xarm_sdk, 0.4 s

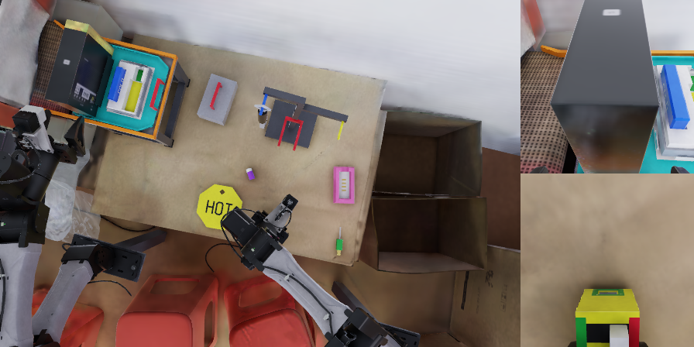R 223 -20 36, 24 -10 -96, -37 -93 1, 30. L 331 485 259, 91 11 -39, 10 -99 -4, 69. Camera 290 26 1010, 6 2 -100, 28 -96 0
right.set_servo_cartesian([223.4, -19.6, 36.1, 179.5, -15.2, -21.6])
right.set_gripper_position(275)
left.set_servo_cartesian([331.1, 485.2, 259.1, -173.9, -66.8, 0.2])
left.set_gripper_position(641)

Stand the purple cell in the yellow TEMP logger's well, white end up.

right.set_servo_cartesian([224.5, -16.5, 35.1, 180.6, -15.8, -21.8])
right.set_gripper_position(521)
left.set_servo_cartesian([331.3, 485.2, 259.0, -174.0, -66.8, 0.3])
left.set_gripper_position(643)
